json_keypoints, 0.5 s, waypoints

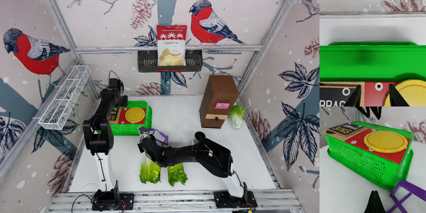R 317 176 101, 81 47 -35, 50 -86 1, 0. L 537 310 156, 52 -1 -86, -2 -100 0, 40. Camera -130 67 884, 66 0 -75, -2 -100 -1
{"right": {"points": [219.9, 119.3, 143.3, 312.2, 184.2, 101.4, 322.3, 166.9, 101.5]}, "left": {"points": [474.7, 311.9, 258.5, 535.9, 280.1, 155.8, 537.3, 340.4, 155.7]}}

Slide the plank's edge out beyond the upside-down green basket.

{"right": {"points": [239.5, 185.1, 110.5, 335.2, 245.1, 68.6, 344.4, 227.3, 69.0]}, "left": {"points": [484.6, 309.1, 256.6, 545.5, 277.7, 153.7, 547.0, 337.2, 153.7]}}
